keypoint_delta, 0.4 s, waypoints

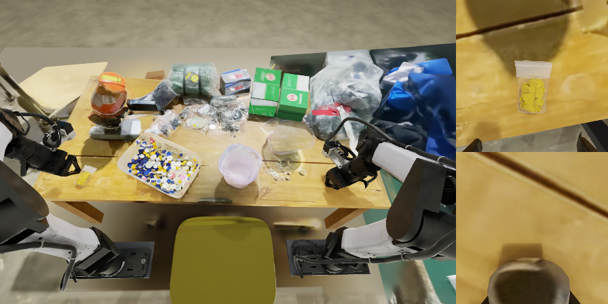R 370 695 326, -8 98 16, 92 1 40, 46. L -481 612 325, 5 98 19, 97 -1 -24, 71. Camera 714, 1 85 53, 100 -2 0

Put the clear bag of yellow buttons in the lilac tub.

R494458501538500516456500480 L500500500504500499496500501
